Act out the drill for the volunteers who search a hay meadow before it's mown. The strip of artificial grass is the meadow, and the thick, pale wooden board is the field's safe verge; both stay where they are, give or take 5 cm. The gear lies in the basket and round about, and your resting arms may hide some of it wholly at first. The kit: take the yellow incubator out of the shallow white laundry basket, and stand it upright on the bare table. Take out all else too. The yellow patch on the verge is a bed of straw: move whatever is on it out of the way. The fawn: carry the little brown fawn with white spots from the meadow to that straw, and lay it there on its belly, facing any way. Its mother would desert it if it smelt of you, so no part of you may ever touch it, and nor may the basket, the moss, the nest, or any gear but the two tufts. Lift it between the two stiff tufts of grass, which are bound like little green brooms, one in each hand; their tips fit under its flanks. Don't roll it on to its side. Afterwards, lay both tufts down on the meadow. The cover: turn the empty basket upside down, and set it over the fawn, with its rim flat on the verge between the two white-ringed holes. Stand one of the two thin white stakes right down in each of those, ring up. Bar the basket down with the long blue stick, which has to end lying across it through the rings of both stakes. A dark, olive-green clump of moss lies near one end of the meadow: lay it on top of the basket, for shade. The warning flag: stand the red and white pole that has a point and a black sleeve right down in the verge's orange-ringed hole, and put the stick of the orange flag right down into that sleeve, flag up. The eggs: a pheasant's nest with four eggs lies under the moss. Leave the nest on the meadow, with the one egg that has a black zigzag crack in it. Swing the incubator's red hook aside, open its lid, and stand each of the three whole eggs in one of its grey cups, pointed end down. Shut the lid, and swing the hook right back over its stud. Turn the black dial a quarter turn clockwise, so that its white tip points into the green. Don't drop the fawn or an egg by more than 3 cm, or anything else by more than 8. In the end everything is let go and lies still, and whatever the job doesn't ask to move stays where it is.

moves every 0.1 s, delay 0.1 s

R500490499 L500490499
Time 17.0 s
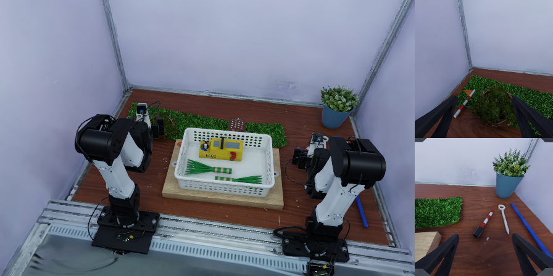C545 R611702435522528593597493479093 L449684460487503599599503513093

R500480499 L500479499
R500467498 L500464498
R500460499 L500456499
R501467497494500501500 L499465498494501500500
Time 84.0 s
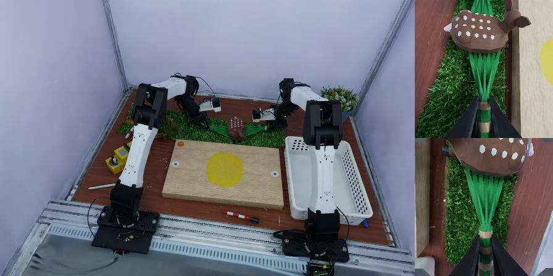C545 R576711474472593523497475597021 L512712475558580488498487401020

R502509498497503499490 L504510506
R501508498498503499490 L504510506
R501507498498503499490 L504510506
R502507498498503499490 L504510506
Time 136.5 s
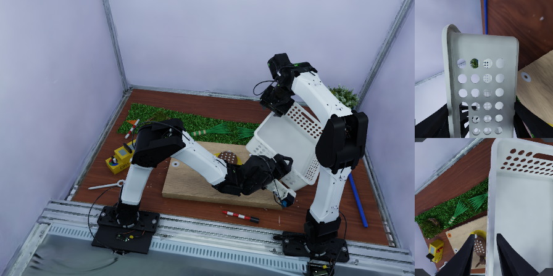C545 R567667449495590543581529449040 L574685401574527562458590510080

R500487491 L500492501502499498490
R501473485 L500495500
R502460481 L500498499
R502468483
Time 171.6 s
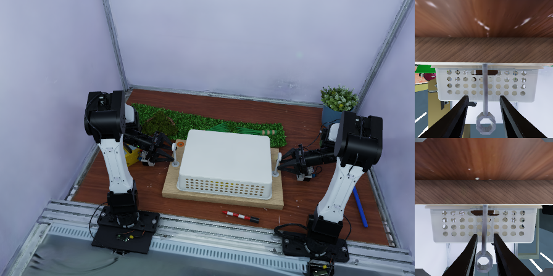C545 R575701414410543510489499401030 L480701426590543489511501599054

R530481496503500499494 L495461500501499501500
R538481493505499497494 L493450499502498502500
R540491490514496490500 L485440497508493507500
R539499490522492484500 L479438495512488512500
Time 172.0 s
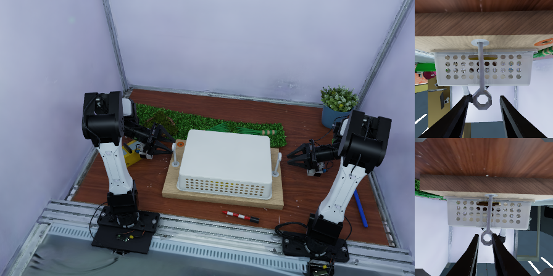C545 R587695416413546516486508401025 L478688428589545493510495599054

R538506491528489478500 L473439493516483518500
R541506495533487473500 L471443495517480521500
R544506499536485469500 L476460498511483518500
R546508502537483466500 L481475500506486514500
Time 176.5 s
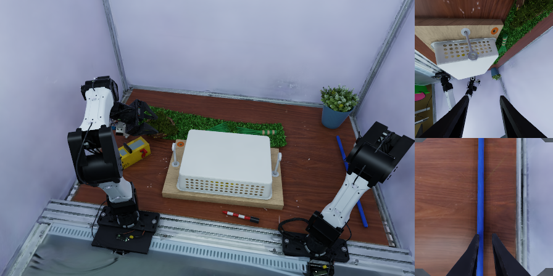C545 R653717420507586551599497490025 L467665426572564526491472595054

R495515502498500503500
R495512502498501503500
R495511502498501503500
R495511501498501504500
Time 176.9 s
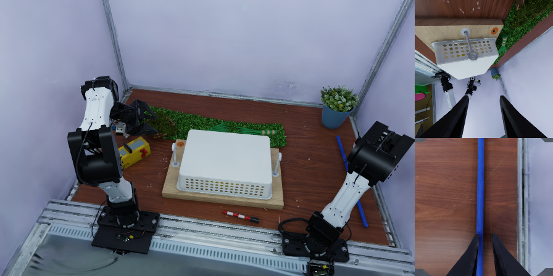C545 R653718420507586551599497490025 L467665426572564526491472595054

R495511501498501504500
R495511501498501504500
R495511500498500504500
R495510500498500503500
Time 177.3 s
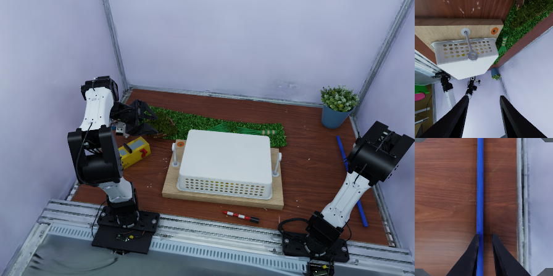C545 R653718421508585552599498489025 L467665426572564526491472595054

R494511499497500503500
R494510499497500503500
R495510498497500503500
R494510497497500503500
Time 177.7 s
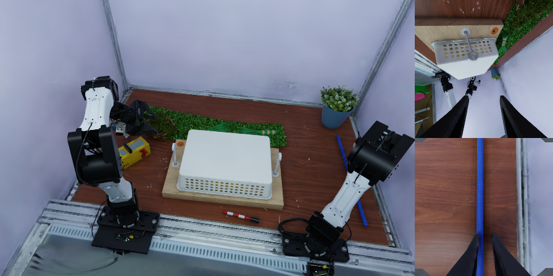C545 R653718421508585552599498489025 L467665426572564526491472595054

R494510497497499503500
R494502495497499503500
R494494492497499503500
R493481489497499503500
R494468486497499503500
R493459484
R496451487
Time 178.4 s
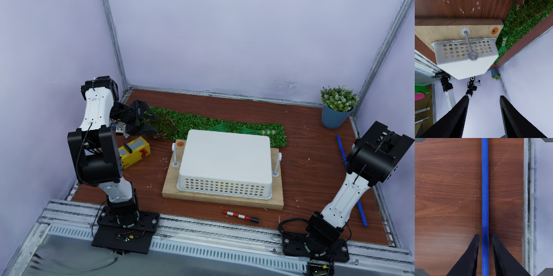C545 R650715418503588548599502489025 L467665426572564526491472595054

R497462490
R496476493
R498486496
R500488498
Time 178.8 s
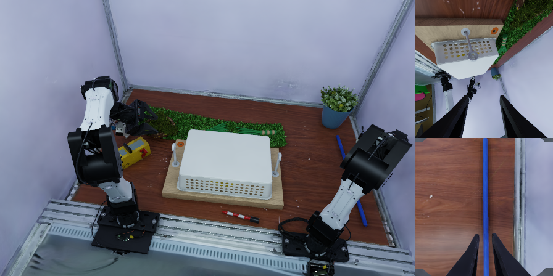C545 R649709416504588547599502489025 L467665426572564526491472595054

R502487500502499498500
R503486501503499498500
R503486502503499497500
R503488503503499497500
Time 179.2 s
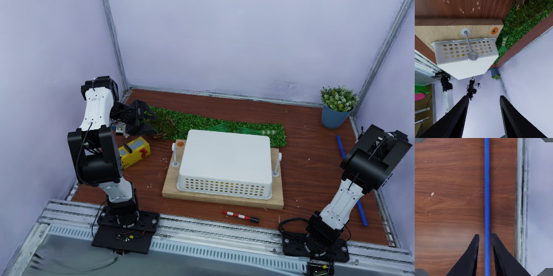C545 R649707415504588548599502489025 L467665426572564526491472595054

R501493502
hold
hold
hold
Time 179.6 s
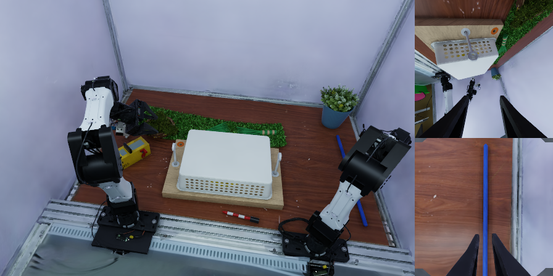C545 R649705416505587549600500490025 L467665426572564526491472596054

hold
R501510503
R501518506
R502527509
R501534509
R498536507
R498528506
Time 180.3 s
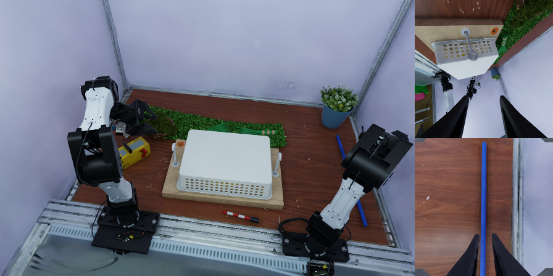C545 R651711418505587550600500491025 L467665426572564526491472596054

R499523505
R500521505
R499522503
R497523502498502502500
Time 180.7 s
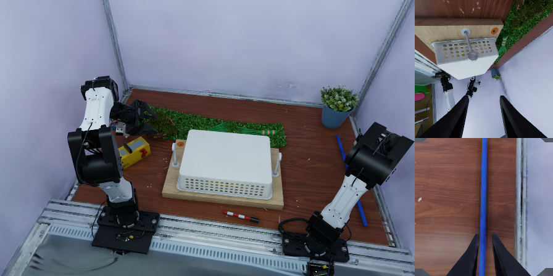C545 R652714420506586551600499491025 L467665426572564526491472596054

R496520500498502502500
R496520500498502502500
R496520500498502502500
R496521499498502502500
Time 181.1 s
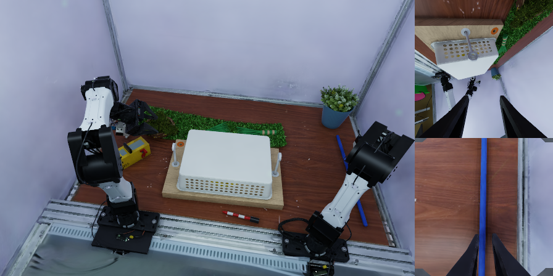C545 R652716421506585552600498491025 L467665426572564526491472596054

R495519498497501502500
R495516498497501502500
R495514498497501502500
R496513498497501502500
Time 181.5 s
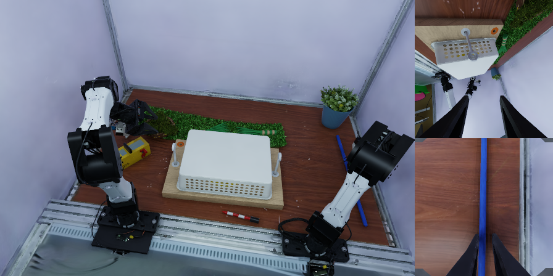C545 R652718421506586551600499491025 L467665426572564526491472596054

R496513498497502502500
R496513498497502502500
R497512497498502502500
R498508497
R499504498
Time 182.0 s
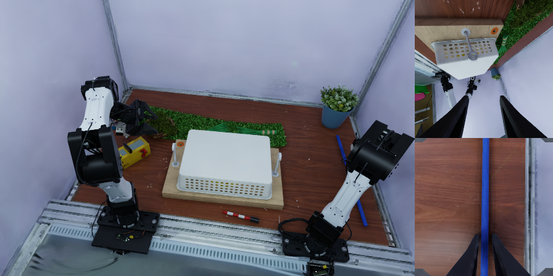C545 R650721421504587550600500490025 L467665426572564526491472596054

hold
hold
hold
hold
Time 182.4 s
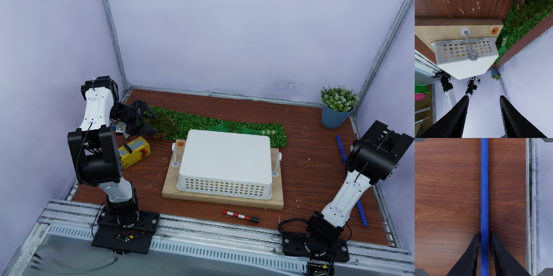C545 R651721421505587550599500489025 L467665426572564526491472596054

hold
R500500499500499500476
R500500499500499500476
R500500499500499500490
R500500500500499500490
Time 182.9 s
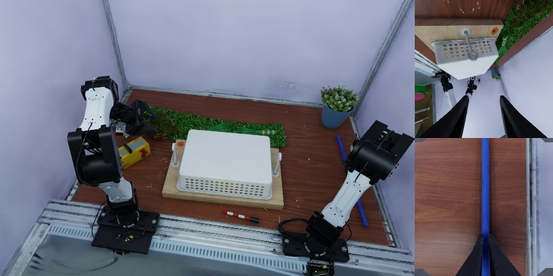C545 R651721421505587550599500489012 L467665426572564526491472596054

R500500500500500500490
R500489500
R500479499
R496463499499497500490
R493447499500494499490
R482437498500485498490
R470435495500478498490
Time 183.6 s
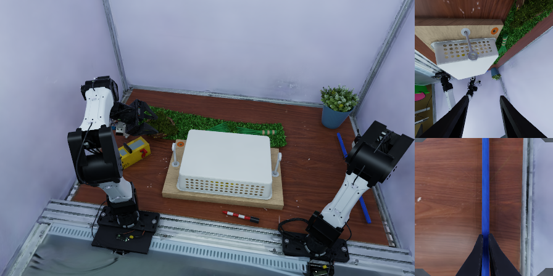C545 R650711420504587549600500493012 L467665426572564526491472596054

R453443492499471500490
R443450490497468502490
R435458490497468502490
R433461491498468502490
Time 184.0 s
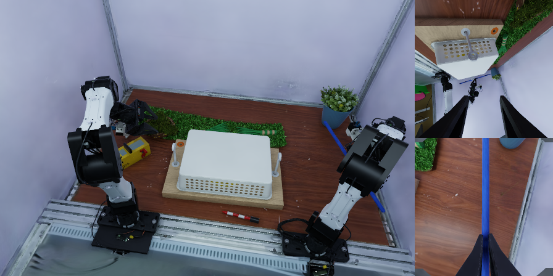C545 R637696420492588546598498521012 L467665426572564526491472596054

R431465491499469501490
R431467491499470501490
R432469493500471501490
R433470493500473501490
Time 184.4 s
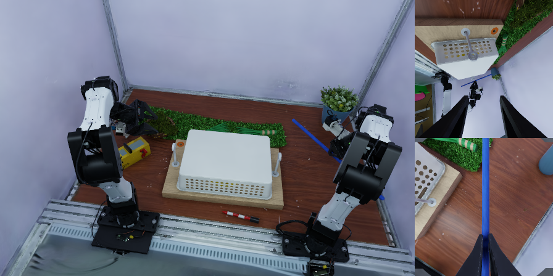C545 R616688419478589539586499551012 L467665426572564526491472596054

R434471493500474501490
R434470493500474501490
R435471493501475501490
R437473493501476500490
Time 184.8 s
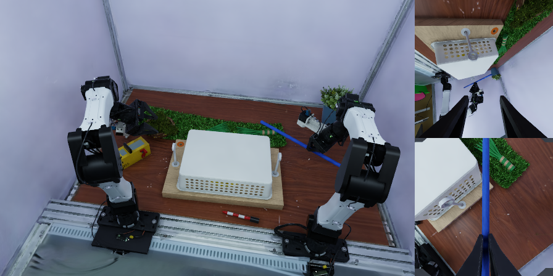C545 R594682419468590530567500574012 L467665426572564526491472596054

R437477493501477500490
R438479494500478500490
R439484497499480500490
R440489499498482500490
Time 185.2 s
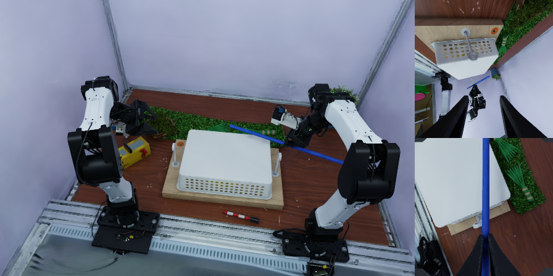C545 R572676418460589521543498590012 L467665426572564526491472596054

R441495500498484500490
R441496501499486500490
R441497503500487500490
R440498505500487500490
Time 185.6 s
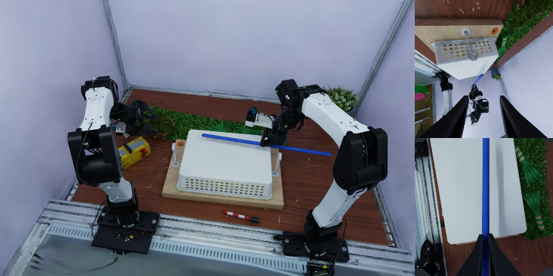C545 R552678417458590508523502597012 L467665426572564526491472596054

R450502507501490500490
R461506508502492501490
R479512506502497501490
R490514507
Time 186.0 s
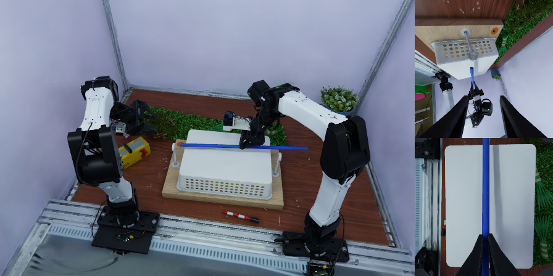C545 R538682418458591502510503599012 L467665426572564526491472596054

R496513505
R499512503
R498508504
R498506504
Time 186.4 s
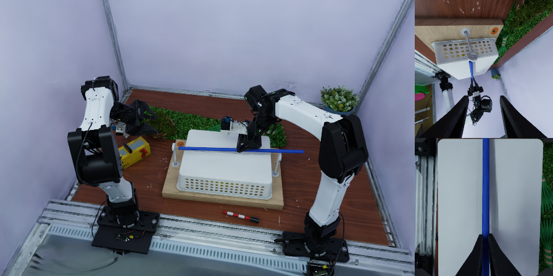C545 R537686418458590503510502599012 L467665426572564526491472596054

R499503503
R499501502
hold
hold
